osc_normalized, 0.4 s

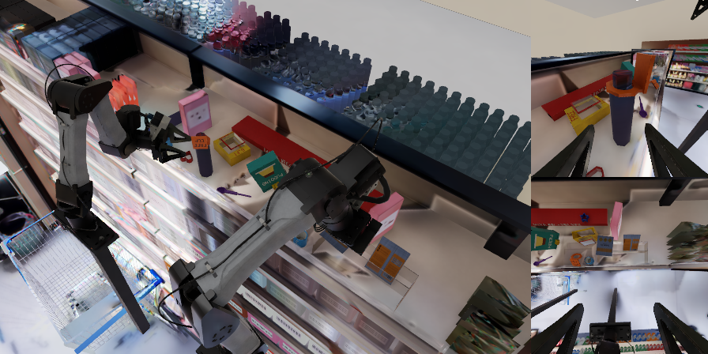R 268 -348 337, 46 -2 -89, -2 -100 1, 92. L 355 252 108, 52 -85 -7, -85 -52 0, 66. Camera -190 -532 1023, 50 42 -75, 64 -77 0

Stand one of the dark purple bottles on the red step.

[0.000, 0.000, 0.000, 0.000, 0.000, 0.000, -1.00, 0.023, -0.037, 0.011, 0.012, -0.032, -0.010, -0.41]
